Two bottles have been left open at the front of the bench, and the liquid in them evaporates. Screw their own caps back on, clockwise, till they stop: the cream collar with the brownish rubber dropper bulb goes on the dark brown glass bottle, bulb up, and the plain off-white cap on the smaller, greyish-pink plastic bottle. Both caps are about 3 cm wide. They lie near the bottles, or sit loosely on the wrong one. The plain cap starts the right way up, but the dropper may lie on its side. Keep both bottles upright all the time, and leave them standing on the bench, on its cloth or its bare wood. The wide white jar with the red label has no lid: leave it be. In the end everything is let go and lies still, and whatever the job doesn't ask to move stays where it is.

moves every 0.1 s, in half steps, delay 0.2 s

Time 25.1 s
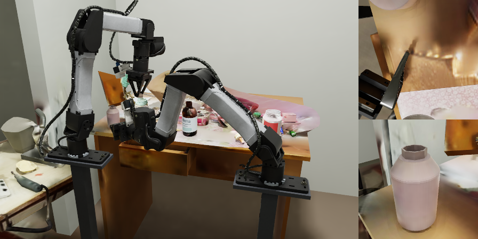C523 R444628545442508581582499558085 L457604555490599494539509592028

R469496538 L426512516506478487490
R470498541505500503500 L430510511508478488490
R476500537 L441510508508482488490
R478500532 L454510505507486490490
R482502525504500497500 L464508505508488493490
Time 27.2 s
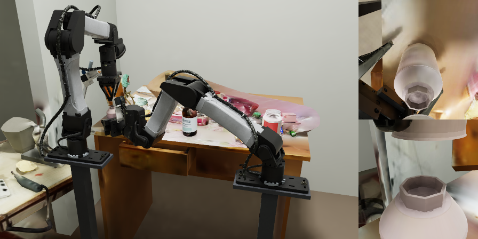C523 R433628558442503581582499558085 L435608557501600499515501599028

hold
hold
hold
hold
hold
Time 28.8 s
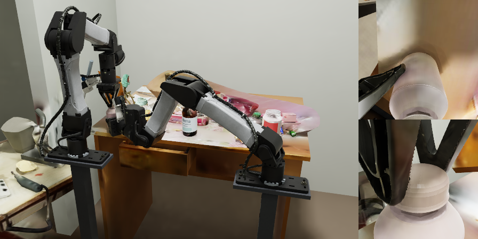C523 R433628559442503581581499558048 L434615557501600500515500599028

L499526506498500499504
L498526504497482501500
L498524504496466503500
L498524504496448503490
L498526504496440503490
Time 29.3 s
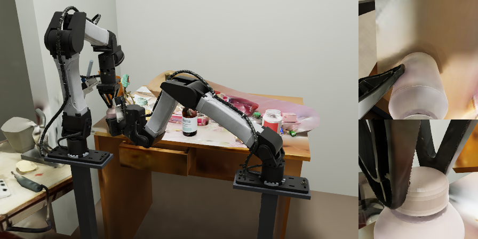C523 R433628559441502581581499559048 L434615557502600500513500599028

L498524504496480503504
L498526504496522503500
L498526504496558503490
L497526505497578505490
L497524505497590505504
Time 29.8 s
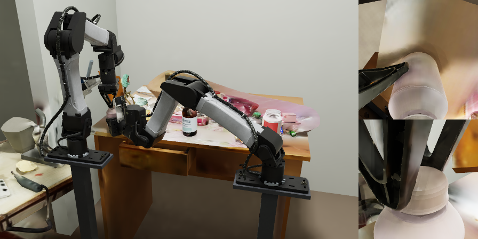C523 R434628559441502581581499559048 L434615557502600500501500600028

L497524505497596505500
L496524503497598505500
L496524503497600505490
L496524503497602505490
L496524503497602505504
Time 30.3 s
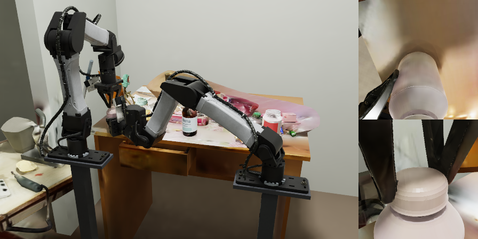C523 R434628559441502581581499559048 L434615557503600500551498586028

L495524502497602507500
L495524502497602507500
L495524502497604507490
L493522501497602507490
L493520501495574506504
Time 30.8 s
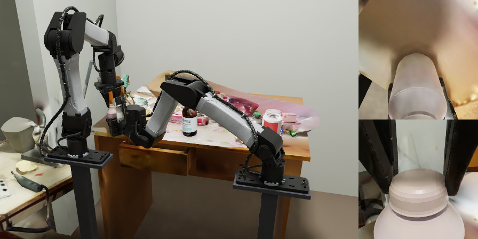C523 R434628559442502581581499558048 L434616558503600501590496543028

L493518501495546506500
L492518503497524507500
L492516503497514507490
L493518501497508507490
L491516500494504508504
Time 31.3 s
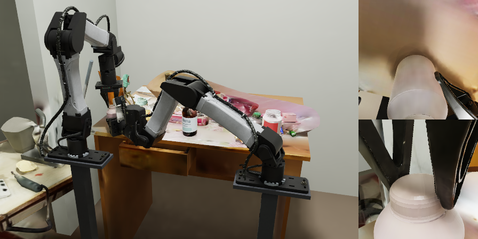C523 R434628559442502581581499558048 L435616558504600501600496508028

L492516498494502508500
L492516498495502506500
L492516498497502507490
L492516498497502507490
L492516498497500507504
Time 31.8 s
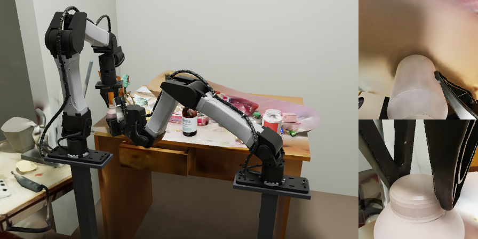C523 R434628559442502581581498558048 L435616558504600500600496506028

L492516498497500507500
L492516498497500507500
L494510499497512507500
L498502499497524507500
L498502499497556507500
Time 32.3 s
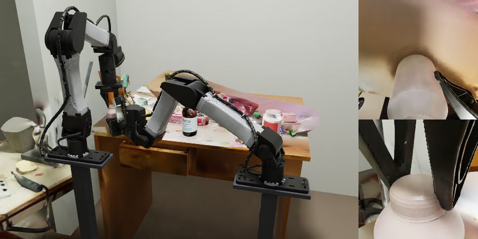C523 R434628559442502581581498558048 L435616558504600500600496505028

L497502501498582508500
L496502503499600506500
L495502502501610507500
L495502502502616505500
L496502503502618505500
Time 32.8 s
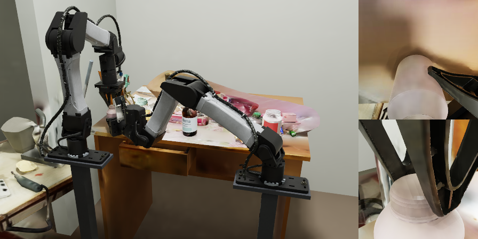C523 R434628559442503581581499558048 L435616558503600499594497467028

L495504502502620505500
L494504504502622505500
L494504504502626505500
L494502504502628505500
L494502504502628505500
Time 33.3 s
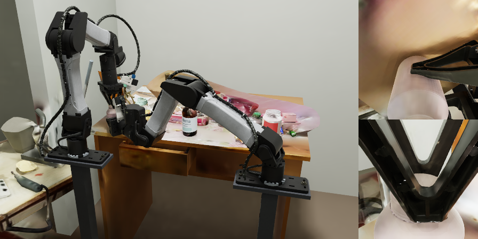C523 R434628559442503582582498558048 L435616558503600499547497412028

L494502504504630506500
L491502505504602506500
L491502505503572508500
L490502506503542508500
L490502506503526508500
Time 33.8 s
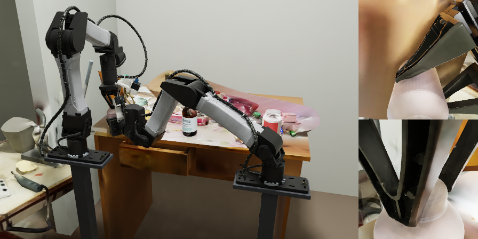C523 R434628559443503582582498557048 L436616558504600498493498400028

L490502506503518508500
L490502506503514508500
L490502506503510508500
L490502506503508508500
L490502506502506505500
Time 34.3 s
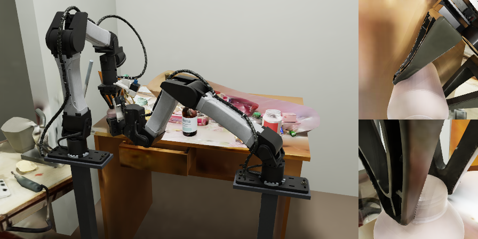C523 R434628559443503582582498557048 L436616558504600498481499402028

L490502506502504505500
L491502505
L491502505
L491502505
L491502505
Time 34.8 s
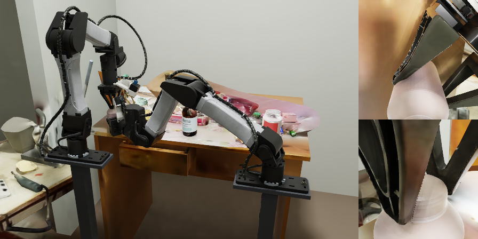C523 R434628559443503582582498557048 L436616558503600498478499402028

L491502505
L491502505
R498500499501500503538 L491502505502500505521
R498498499501500503538 L491502505502500505521
R498498499501500503531 L496500503500494500513
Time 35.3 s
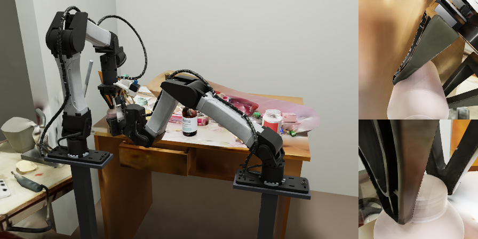C523 R434628559442503582582498558050 L435617558502600499477499403031

R496496498 L511496496499488493500
R496498498 L516496494499488488500
R496498498 L517496492497488488500
L516496494498490490500
R512484484503504504500 L511496494497494492500
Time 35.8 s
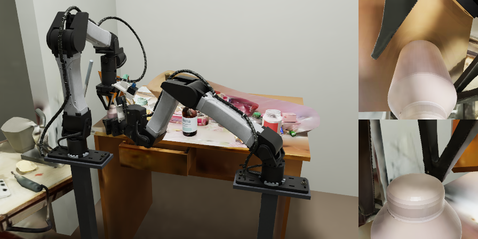C523 R434628559442502581581499558084 L432617559495600500474499403048

R527472466506504507500 L509496495498496495500
R545482446499504493500 L503474488496496498500
R550486431489502477500 L497452483493496501500
R535488444488502474500 L496450485495498502500
R531458462490502475500 L502450496501490498500
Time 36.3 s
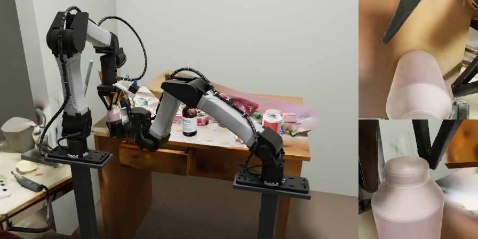C523 R441630553443505582582497558084 L434616557499600497479496402048

R533428476491502476500 L505460503506480496500
R542402480492502474500 L510460511510472494500
R528408487497502483500 L508468515511478494500
R537418487497502483500 L507474512510478494500
R552446478492502474500 L507480508509476495500
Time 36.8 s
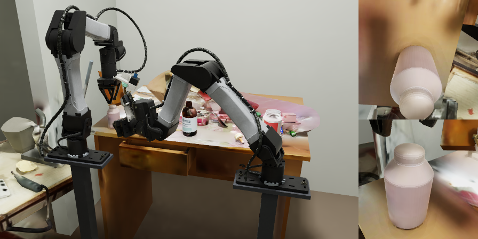C523 R447623546444518581581491558084 L435610558501600498489498401048

R569452471489502468500 L507480508510472494500
R552446478493502477500 L507482508509478495500
R555438477496502480500 L509484509510476494500
R564450473494502475500 L508486511510474494500
R583458464490502469500 L510488511510472494500
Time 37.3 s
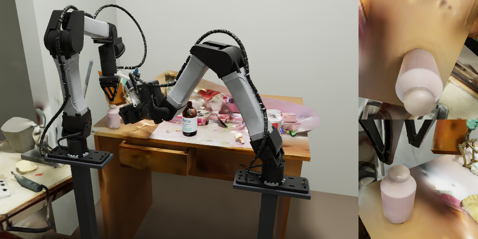C523 R455610542446527580580486559084 L436608558505600500505500400048

R566458473494502475500 L508490511510478494500
R570460473495502478500 L509492509508476493500
R580472471494502475500 L510492507508474493500
R595478463491502472500 L510492507508470493500
R575474473494502480500 L507494508507478494500
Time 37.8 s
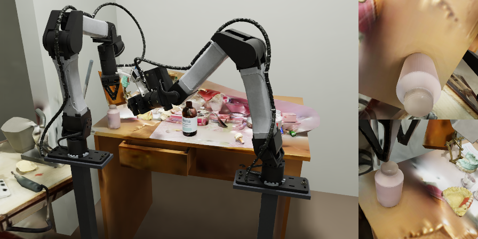C523 R465604537449536578578480560084 L437606558508600503520501402048

R574476475495502482500 L507494508508478493500
R582488472494502480500 L509494509508476493500
R600494465492502474500 L510492507509472491500
R576488474496500480500 L508490511508478493500
R575488473495500482500 L508490511508476493500
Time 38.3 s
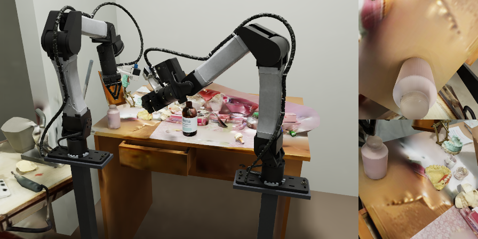C523 R478601532454545577576475560084 L438606558511599505536500407048

R582502472493500481500 L508490511508474493500
R598510466491500478500 L508488511508470493500
R604508467490500480500 L507486508510468494500
R599508467491500482500 L507484508510466494500
R598518466489498481500 L506484507510466494500
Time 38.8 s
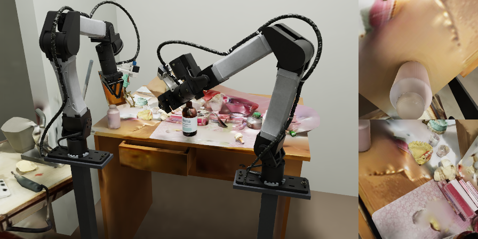C523 R493599528460551576575471559084 L439605558514599508552499415048

R598528466488500483500 L505480509510466494500
R597532468487500485500 L505480509510466494500
R590532469486500487500 L505478509511468494500
R588534473487500490500 L501474507513466495500
R585538474488500492500 L499470506513466495500
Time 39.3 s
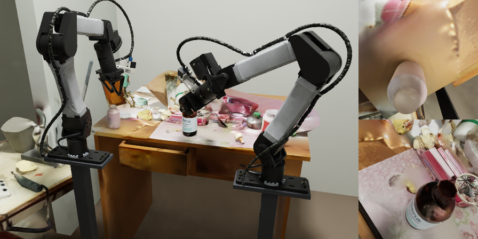C523 R512602524466557575576470558084 L439602557516598513570498429048

R581540474488500492500 L497470507514466498500
R578542475489502495500 L493470506513468500500
R576540479490504498500 L491466505515468501500
R578544479491504500500 L489462504515470501500
R576546479493506501500 L489456504518470500500
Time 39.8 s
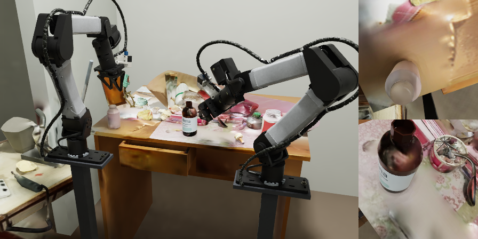C523 R530609522473563573580472554084 L440597556516597520584497446048

R572546479492506503500 L489454506520472500500
R566544478494506504500 L488450507520472500500
R544532481 L489456510519478502500
R532528480496500503500 L489460510517480501500
R526524481498500504500 L490466511517484501500
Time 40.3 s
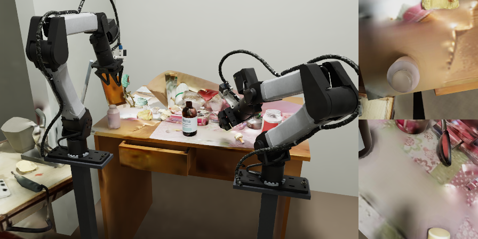C523 R548617521481565573587477544084 L439591554515595528592497461048

R527526480498500504500 L490466511517486501500
R526522483501502503500 L492466512517488501500
R516516485 L494468513516490503500
R510512487502498501500 L493470514514492502500
R511510490 L493472514514494502500
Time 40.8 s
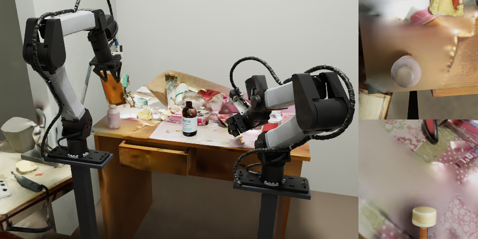C523 R553621519482565574589479540084 L438589553514594531595497469048

R511508492504498502500 L493472514516494503500
R511508492 L494472513516494503500
R509508491504498502500 L493472514516494503500
R503504493 L493474514514496504500
R498500495 L495476515514498504500
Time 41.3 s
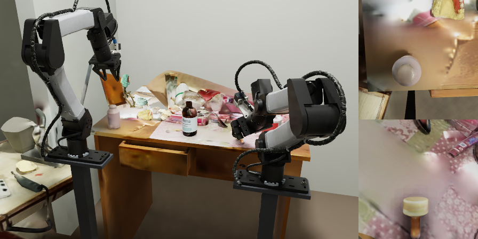C523 R557624518484565574591480537084 L437588553513593533596496473048

R495498496503494499500 L497478516514498504500
R495498496503494499500 L496480518514500504500
R497498496 L496480518514500504500
R497498496 L497480516512500503500
R497500496 L498484514510500502500
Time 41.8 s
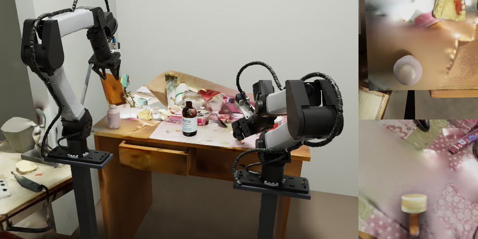C523 R557624518483565574591481537084 L437587553512593534597497475048

R497502496 L499490511508502502500
R497504496 L501498507
R499504497
R499504497
L501504498
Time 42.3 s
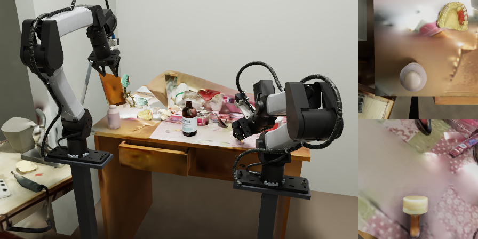C523 R557623518482564575590480539084 L436584555511591540597499475048

L501504498
L502504496
L501504498
L499504497
L499504497
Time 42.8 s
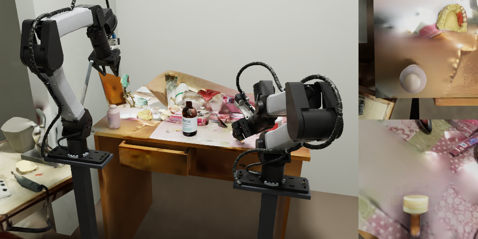C523 R557624517482564575590480539084 L437584555511591540597500474048

L499504497
R496506527506502505479 L499504497
R492512549510500507479 L499504497
R491512562513500510489 L499504497
R487504560515500509500 L499504497
R487490556520500509500
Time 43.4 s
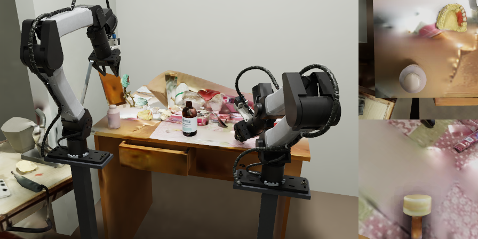C523 R557629519482567572590482540064 L437584555511591540597500474048

R486486549517502506500
R488490539513502506500
R489494532509500504500
R495492529510502502500
R494494526508502502500
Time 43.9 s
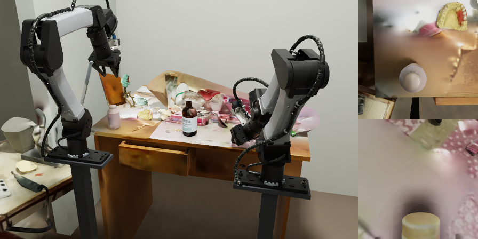C523 R555634524480567571590485540064 L437584555511591540597500474048

R494496522505502503500
R495502520
R495506515
R498506510
R498506504
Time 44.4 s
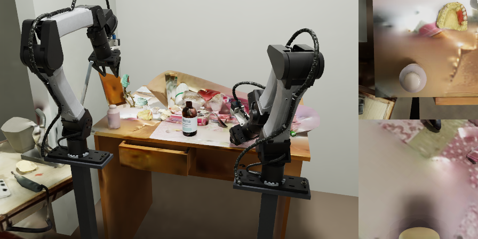C523 R554635527479565573590485540064 L437584555511591540597500474048

R500506500
R500506500
R500506500
R500506500
R500506500
R501506498
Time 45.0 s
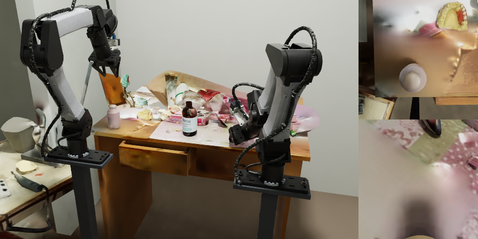C523 R554635528478564574591485540064 L437584555511591540597500474048

R501506498
R502506496
R502506496
R502506496
R502504496
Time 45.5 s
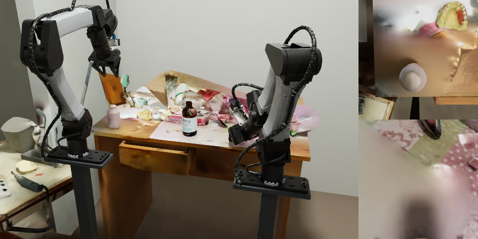C523 R553635529478564574591485539064 L437584555511591539597500474048

R502506496495500497460 L500500500500500500537
R502506496496500498460 L500500500500500500537
R503502499498500499460 L500500500500500500520
R502500501500500500472
R502500501500500500472
R502498501500500500472
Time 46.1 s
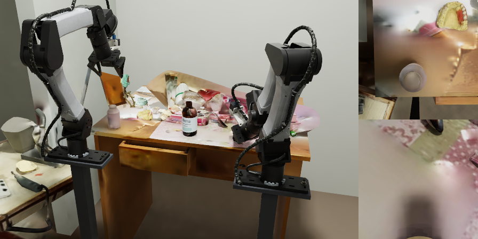C523 R553635528479565573591486539028 L437584555511591539597500474084

hold
hold
hold
R502490486491498496490
R506478474484498492490
R504464482486490482490
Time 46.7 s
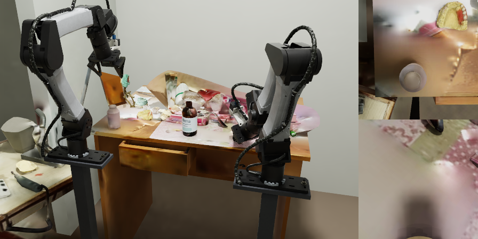C523 R553635528479566572591486540028 L437584555511591539597500474084

R498452504497482474490
R494464508496474465490
R488474503496468463490
R488480501494466462490
R490482502494466462490
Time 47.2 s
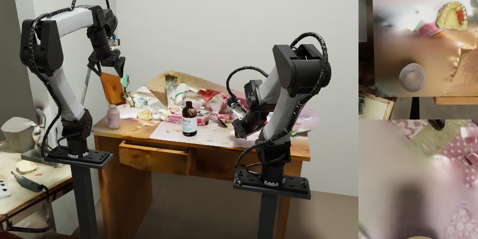C523 R555631526484575564584476548028 L437584555511591539597500474084

R492486503494466462490
R490486502494464462490
R492486503496464463490
R493484506496464463490
R495484506496468467490 L527510508508502506500
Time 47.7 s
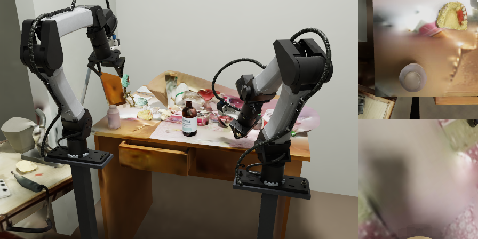C523 R553630523491584553564464568028 L437584555511591539597500474084

R497484507497470470490 L554520517519504511500
R496484509499474475490 L570524524527504513500
R496484509500474476490 L571514531538496509500
R495484511500474476490 L572504534545490503500
R494484513499476478490 L572500534545488499500
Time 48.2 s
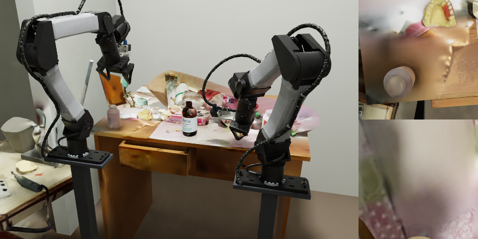C523 R553630521500589545541459582028 L446589553509590542593507465084

R495484515499476478490 L577496523546490491500
R497484516499476478490 L578492517548488487500
R496484514499476478490 L577492510545488484500
R498484514499476478490 L579486502545488479500
R498486514500474476490 L577484496543488474500
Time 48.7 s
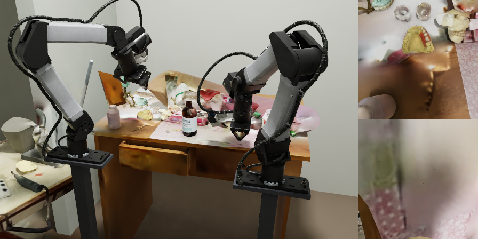C523 R554630521509591539519460590028 L463593551512577562591517461084

R497486516499476478490 L570486491541488473500
R497486516499476478490 L568486481540490468500
R499486517499476475490 L567488474539490465500
R499486517499478478490 L564488473536490466500
R499486517499476475490 L562488467533488463500
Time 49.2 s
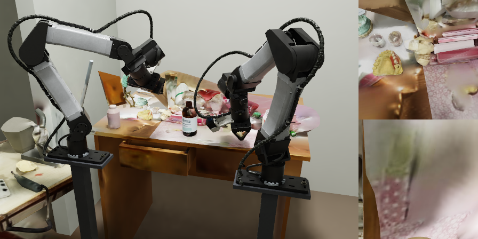C523 R555630520518591536500463593028 L476595545522562575591515461084

R500486518499476475490 L561490465533488458500
R500486518499478475490 L553490467530488459500
R500488518499478475490 L548506469530486463500
R503488517497476474490 L548516469530484463500
R500488518498478477490 L541522473528484469500
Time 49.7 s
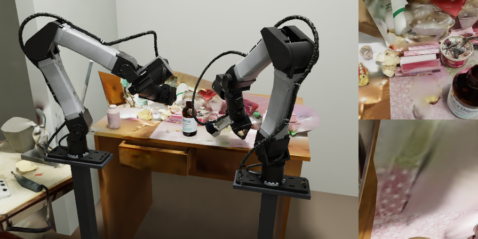C523 R556630521528590535481470593028 L488597534533545583591508460084

R500488518499478475490 L534536480527482471500
R500488520497478474490 L524542491528478473500
R500488518497478474490 L520552496527476475500
R500490520498478477490 L509558500528476478500
R498490519498480477490 L499554502528478478500
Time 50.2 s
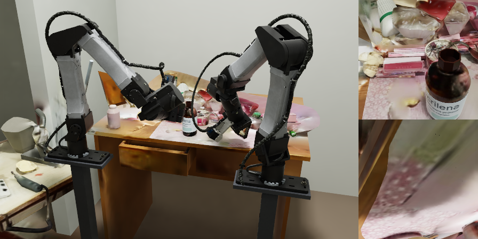C523 R558630522539586534463481591028 L496610528531528591594506466084

R496492518499482479490 L493548506527478480500
R494492517499484484490 L491538505525482481500
R496494518499480479490 L495514502517486482500
R495496520495476473490 L497496501512490484500
R492508521496478476490 L497488501509492486500
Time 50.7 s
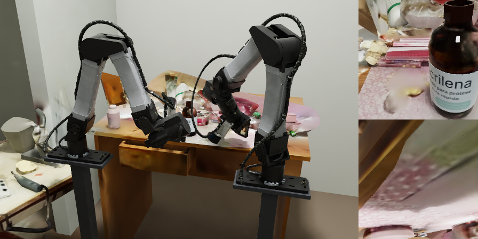C523 R558630523545582534452490587028 L495622529524516596596507475084

R493514519499484484490 L500490500509494491500
R494514517502490490490 L500492500507496494500
R492512516505492494490 L500494500506496496500
R491514514506494496490 L500496500505496498500
R493516510505496498490
